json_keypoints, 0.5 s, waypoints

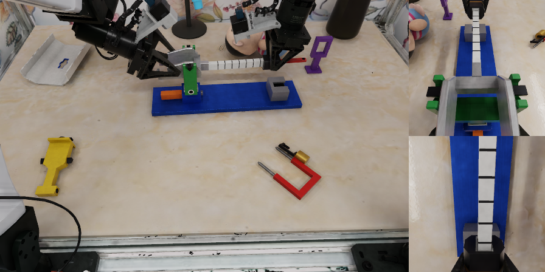R 401 -125 112, 1 16 -99, 100 5 2, 32. L 393 92 115, 4 -86 -51, -100 -4 0, 56. Camera -111 36 481, 63 -1 -77, -2 -100 -1
{"right": {"points": [399.7, -144.8, 230.3, 374.8, -126.3, 111.5, 426.5, -123.9, 112.4]}, "left": {"points": [388.3, 194.8, 176.3, 354.6, 90.2, 115.0, 430.5, 93.2, 115.3]}}

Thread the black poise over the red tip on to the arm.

{"right": {"points": [400.7, -119.8, 225.7, 381.9, -99.2, 107.6, 419.1, -97.7, 107.8]}, "left": {"points": [388.3, 194.8, 176.3, 362.0, 90.5, 115.0, 423.1, 92.9, 115.2]}}
